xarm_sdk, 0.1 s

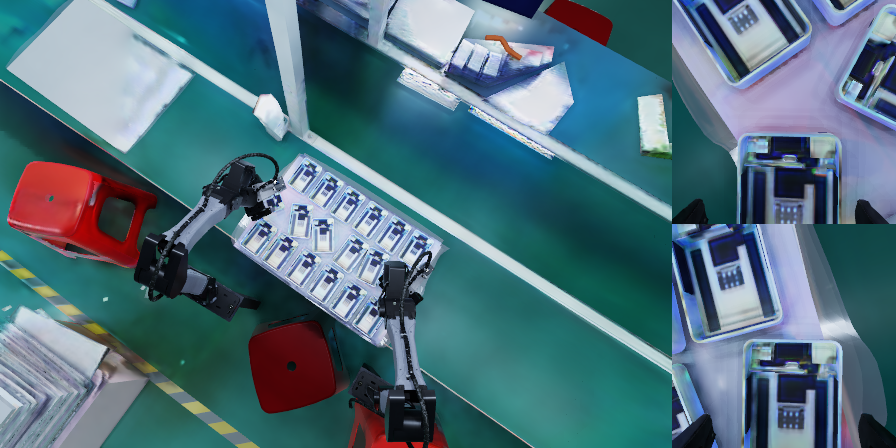R 311 -193 53, 44 -9 -89, -33 -94 -7, 82. L 335 293 48, 39 -24 -89, -63 -77 -7, 83. Camera 113 -71 1317, 20 11 -97, 49 -87 0
right.set_servo_cartesian([310.7, -193.0, 53.2, -175.7, -26.6, -21.2])
right.set_gripper_position(746)
left.set_servo_cartesian([334.9, 292.9, 48.2, -175.3, -27.0, -41.4])
left.set_gripper_position(757)

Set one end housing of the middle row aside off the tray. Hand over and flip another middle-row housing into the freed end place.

right.set_servo_cartesian([312.3, -194.1, 45.6, -176.3, -27.4, -21.5])
right.set_gripper_position(744)
left.set_servo_cartesian([335.8, 288.0, 47.1, -176.1, -27.8, -42.0])
left.set_gripper_position(750)
